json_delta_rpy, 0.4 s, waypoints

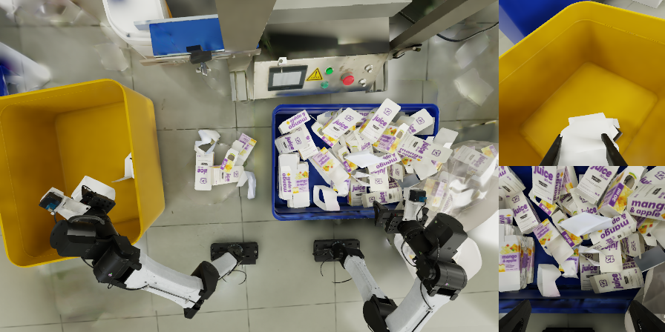R 271 -264 314, 45 1 -89, 1 -100 0, 95. L 328 627 364, 47 62 -62, 73 -67 -12, 36. Camera 476 221 1063, -11 -6 -99, 0 -100 6

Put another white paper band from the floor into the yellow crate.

{"right": {"position": {"x": 0.0, "y": 0.1, "z": 0.1}}, "left": {"position": {"x": -0.6, "y": 12.0, "z": 12.4}, "rotation": {"roll": 2.1, "pitch": -2.0, "yaw": -1.0}, "grip": 0.63}}
